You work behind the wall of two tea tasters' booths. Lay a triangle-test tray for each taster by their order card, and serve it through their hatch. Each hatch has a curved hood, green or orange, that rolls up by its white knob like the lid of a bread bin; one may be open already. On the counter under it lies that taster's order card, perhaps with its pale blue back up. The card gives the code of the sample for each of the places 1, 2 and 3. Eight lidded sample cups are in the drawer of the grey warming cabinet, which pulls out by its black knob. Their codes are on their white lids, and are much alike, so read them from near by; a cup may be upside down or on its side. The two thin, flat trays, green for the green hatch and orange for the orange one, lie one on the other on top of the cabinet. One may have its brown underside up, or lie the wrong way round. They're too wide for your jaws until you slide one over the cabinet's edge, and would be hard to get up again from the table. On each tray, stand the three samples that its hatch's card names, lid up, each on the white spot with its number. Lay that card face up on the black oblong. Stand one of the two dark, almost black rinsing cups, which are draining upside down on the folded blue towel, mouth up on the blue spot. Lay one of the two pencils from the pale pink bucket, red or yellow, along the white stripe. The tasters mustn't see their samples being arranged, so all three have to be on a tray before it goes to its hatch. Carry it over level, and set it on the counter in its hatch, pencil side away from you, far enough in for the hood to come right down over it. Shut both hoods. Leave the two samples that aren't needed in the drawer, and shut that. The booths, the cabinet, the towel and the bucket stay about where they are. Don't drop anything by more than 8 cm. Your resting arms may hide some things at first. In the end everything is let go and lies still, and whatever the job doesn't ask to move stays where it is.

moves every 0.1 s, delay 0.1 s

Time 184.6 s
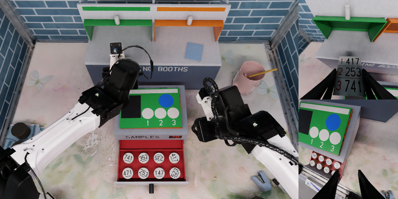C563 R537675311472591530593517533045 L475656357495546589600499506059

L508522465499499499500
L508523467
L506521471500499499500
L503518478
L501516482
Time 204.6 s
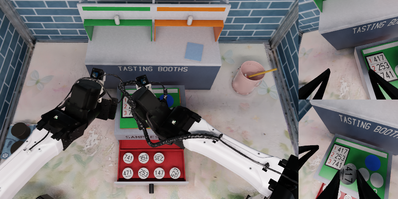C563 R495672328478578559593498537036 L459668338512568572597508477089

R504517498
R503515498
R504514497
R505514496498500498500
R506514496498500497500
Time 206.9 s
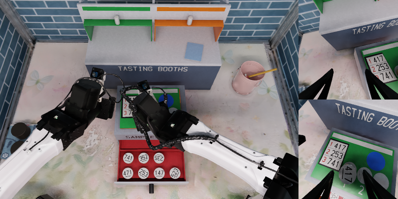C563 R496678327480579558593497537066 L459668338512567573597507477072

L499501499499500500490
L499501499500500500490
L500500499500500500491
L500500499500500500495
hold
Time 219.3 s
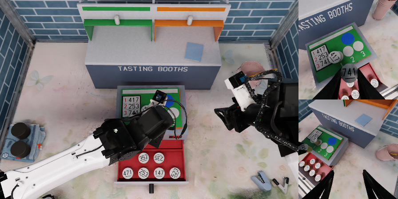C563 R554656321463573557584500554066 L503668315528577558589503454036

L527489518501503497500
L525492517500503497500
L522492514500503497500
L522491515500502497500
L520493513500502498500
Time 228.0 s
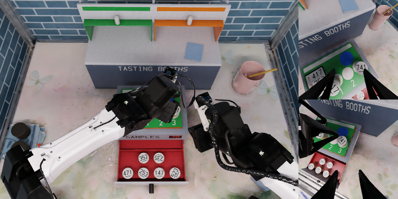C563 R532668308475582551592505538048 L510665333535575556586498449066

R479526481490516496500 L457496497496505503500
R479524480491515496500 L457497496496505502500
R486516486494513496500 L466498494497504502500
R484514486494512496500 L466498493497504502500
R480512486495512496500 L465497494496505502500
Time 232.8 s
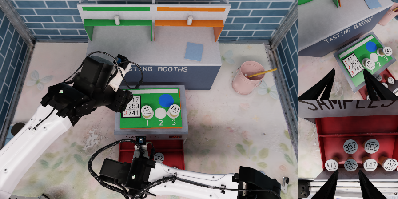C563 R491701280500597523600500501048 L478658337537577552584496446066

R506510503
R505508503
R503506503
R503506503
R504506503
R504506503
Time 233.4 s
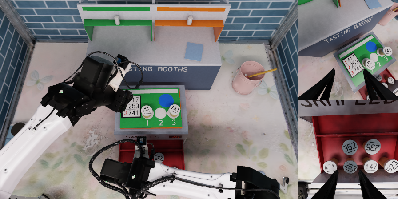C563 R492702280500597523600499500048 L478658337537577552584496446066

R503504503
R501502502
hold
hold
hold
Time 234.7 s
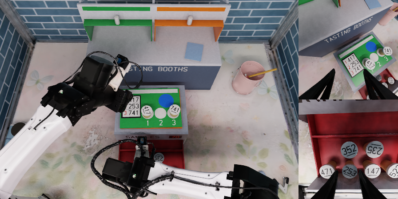C563 R492706281501597523600499501048 L478658337537577553584496446066

R500508500
R501507500
R501505499
R501503500
hold
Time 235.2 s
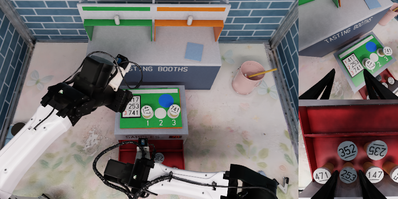C563 R493708281501597523600498501048 L478658337537577553584496446066

hold
hold
hold
R500500500500500499495
R500500500500500499495
R500500500500500499490
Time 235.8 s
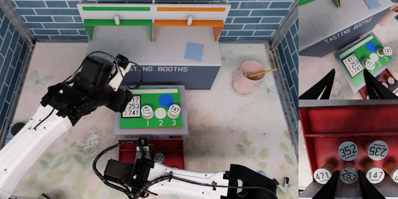C563 R493708281501597523600499501045 L478658337537577553584496446066

R500500500500500499490
R500500500500500499490
R499499499500500500490
R499499500500500500495
R500499500500500500495
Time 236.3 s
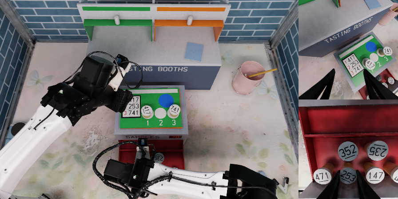C563 R493708281501597523600499501036 L478658337537577553584496446066

R499499500500500500495 L497499499500501500500
R500500499500500500505 L493499498
R502494499499500499500 L484497495500503499500
R504488498499500498500 L478496492501504499500
R507474499499499497500 L473495490501505499500
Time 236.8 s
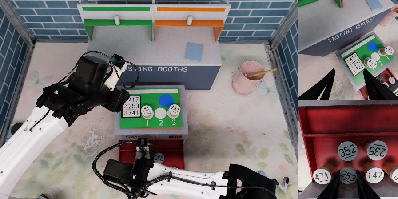C563 R493708281502597523600498501036 L474657337537576554585496447066

R509462500498498497500 L472495487501506499500
R509466500498497498500 L482498489500506499500
R512461504498494499500 L485502488498506499500
R515457506497491500500 L487503488498506499500
R515449509497489502500 L482504487497505500500
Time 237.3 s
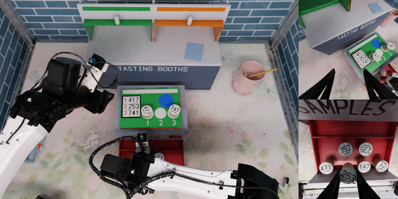C563 R495699283506597521600492504036 L463653335539572557584497446066

R511455506497490503500 L486503488498505500500
R515458505495485501500 L494502490498505500500
R520461504492480497500 L500505492497504500500
R518461510492477498500 L501506493496503500500
R514459514493475501500 L501507494496503500500
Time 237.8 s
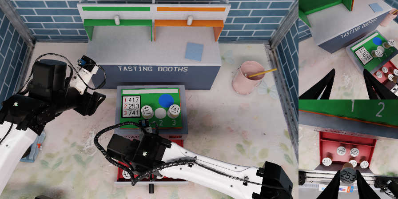C563 R500684289505598519598491518036 L458652333540571557583497445066

R511461517494473503500 L500506494496502500500
R509462518494471504500 L501506495497502500500
R508464521495470505500 L501506495497502500500
R507467523496470505500 L501506495497502500500
R504476526498471505500 L501505495497502500500
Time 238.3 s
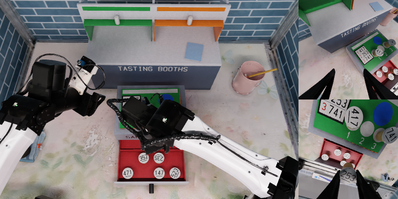C563 R505670300499599516589494545036 L457653333540572557583497445066

R501483530499472505500 L501504496497502500500
R497491521499477505500 L501504497
R494496524500479506500 L501503498
R492498524501481506500
R490498525502484507500
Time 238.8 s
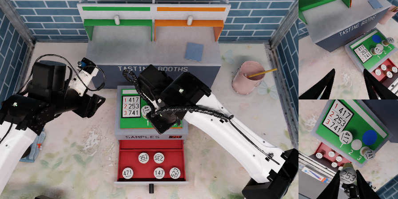C563 R508666312494599515577495564036 L458653332541573554583495444066

R490500525503487507500
R489501521503489507500
R487500518503490508500
R487499516502491508500
R488498514502493508500
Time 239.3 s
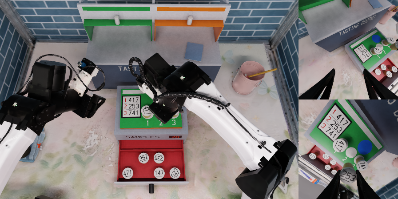C563 R509668321492599515567494574036 L458654332541573554582495444066

R488497513502494508500
R488497511502494508500
R488496509502495507500
R488497509502496507500
R489498509501497507500
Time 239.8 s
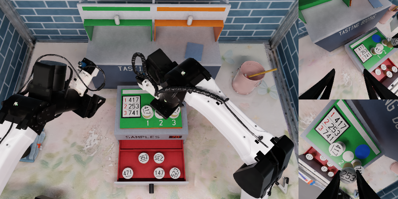C563 R509670325490598515563495578036 L458654332541574554582495444066

R490497508501498507500
R490496506501499507500
R489494504501499507500
R488494503502498507500
R488494503501498507500
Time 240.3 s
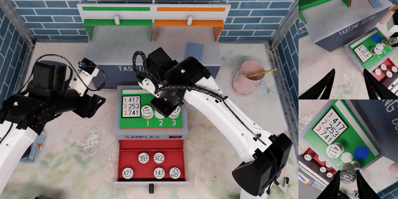C563 R509671326490598515563495578036 L458654332541574554582495444066

R489494503501498507500
R491495502501499506500
R493496502501499504500
R497497501
R499498500
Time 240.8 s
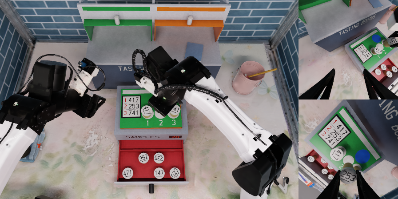C563 R507670327485598515562497579036 L458654332541574554582495444066

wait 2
R501498500
R501498500
R501499500
R501499499
hold
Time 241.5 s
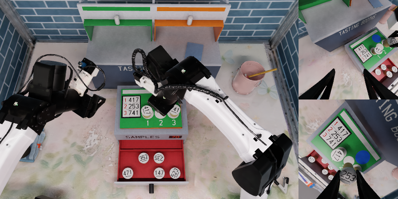C563 R506669327484597516561497579036 L458654332541574554582495444066

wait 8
R500502501501500501500
R498505502
R499511503501500502500
R499515503
R499514503502500503500
R498510504503500503500
R498507504503500503500
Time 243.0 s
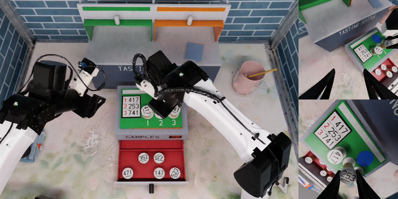C563 R507675327485598514562498579036 L458654332541574554582495444066

R498506503503500503500
R498507502
R499505502
R500504501501500501500
R501504500500500501500
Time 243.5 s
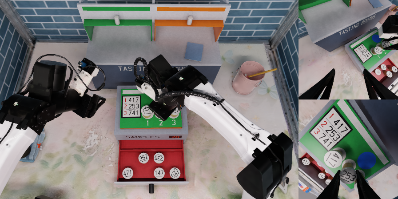C563 R507678327484597516562497579036 L458654332541574554582495444066

R501504499
R501503499
hold
hold
hold
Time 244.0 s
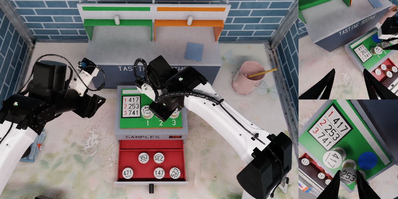C563 R507679326484598515562498579036 L458654332541574554582495444066

R500501501501500501518 L500499500500500500495
R500500501500500501518 L500499500500500500495
R500500501500500501512 L500499500500500500490
L500499500500500500490
L500499500500500500490
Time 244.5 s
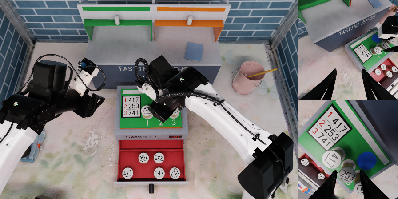C563 R507679327484597516562498578053 L458654332541574554582495444056

L500499501500500500490
L500499500500500500490
L500500500500500500490
L500500499500500500490
L500500499500500500491
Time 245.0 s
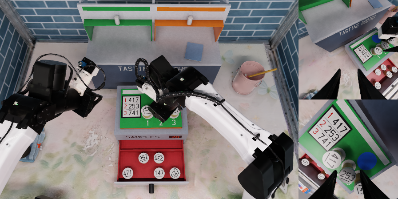C563 R507679327483597516562498579053 L458654332541573554582495444037

L500500499500500500495
L499500500
L499500500
L500500499
hold
R501499499
R501497498
R504490495498500498500 L505501501500503500500
R506482492496500497500 L511502503501506499500
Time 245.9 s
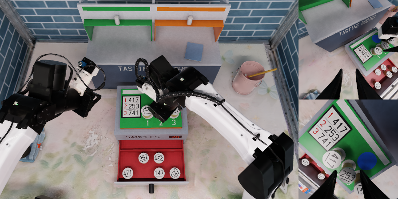C563 R507679327483597516562498579053 L458654332541573554582495444031

R505479497498504500500 L521505507501512499500
R504482504500507503500 L531507511501518498500
R510492508499513505500 L540509514501522498500
R514493512499519507500 L543508515502524497500
R518493514499523509500 L544508514502525497500
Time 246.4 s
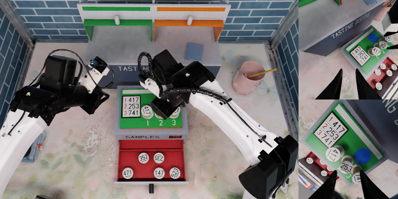C563 R509673327482597516567500575053 L465658335548575546574494433031

R519494515499525511500 L544508513502525496500
R519497515499525511500 L544510512501526496500
R520498515499526511500 L544512511500526496500
R521498514499526511500 L545514511499526497500
R522498514498526511500 L545516510498526497500
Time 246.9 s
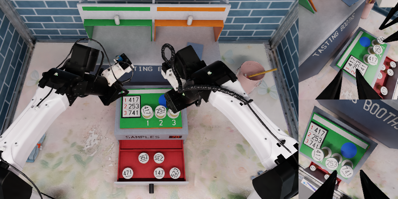C563 R520672331478595520585509551053 L481663342560574531553493415031

R514498511499519509500 L533512503497520498500
R514498512499519508500 L531514501496520498500
R517500511499520508500 L532515501495521498500
R513500509499517507500 L528513501495518498500
R518499511500519507500 L531519500494518498500
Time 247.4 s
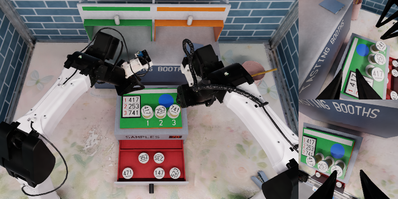C563 R529672334475594523594518528053 L495667349566573517532493405031

R518498512500520508500 L532521499493519499500
R515499510500517507500 L530516500494517498500
R516499513500519508500 L521514495494513499500
R514498514500520509500 L509511488493509499500
R517498515500523510500 L505506489495506499500
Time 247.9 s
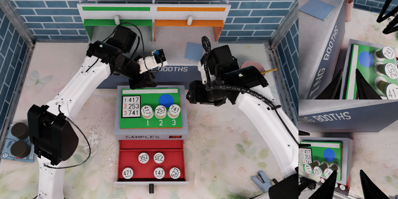C563 R537672336474592528597525506053 L505672353568573505516492402031

R521498516500525510500 L505504492496504498500
R522497516500525510500 L505507492495504499500
R523498517499526510500 L505507492495503499500
R523498517499526511500 L505507492495503499500
R524499516499526511500 L505509492495503499500
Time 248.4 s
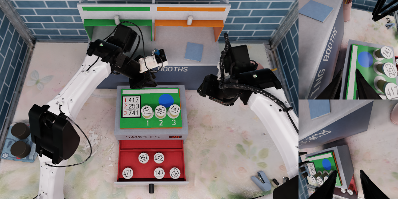C563 R546672340474590534591535477053 L505671353568573504514492401031

R524499515499526510500 L505509492495503499500
R525498515500526510500 L504508493495503499500
R525498516500526510500 L503505494497502499500
R526499515499527510500 L501501497
R526499516499527510500 L501498499
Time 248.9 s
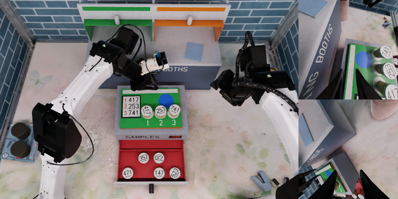C563 R557673344475588540574544449053 L507674351569573499512488402031

R526500515499527510500
R527501515499527510500
R527502515499527510500
R527503515499527510500
R528504516498527509500
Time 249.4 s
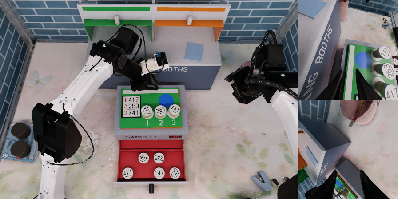C563 R568672347479586546548550428053 L507674351569572499511487401031

R528506516498527509500
R529507517497527509500
R530507519497527509500
R533506520497528509500 L500498500
R533503521498527508500 L500498500
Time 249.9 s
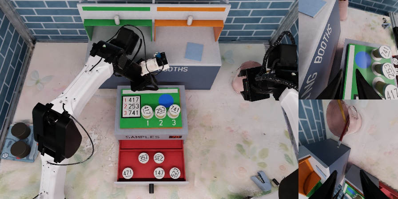C563 R579673349483586548516551415053 L507674351569572498511487402031

R530501520499525507500 L500497501
R525502517499521505500 L499495501
R521503515499518504500 L499495501
R519503514499515502500 L499495501
R518504514499513501500 L499495501
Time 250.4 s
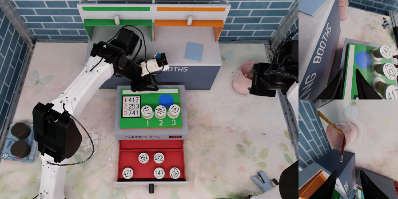C563 R587673353487586550490549414053 L507675351569572498511487402031

R517504514499512501500 L499495501
R517504513499511501500 L499496501
R517504512499511501500 L500496501
R517504512499510500500 L500498501
R513504510499508500500
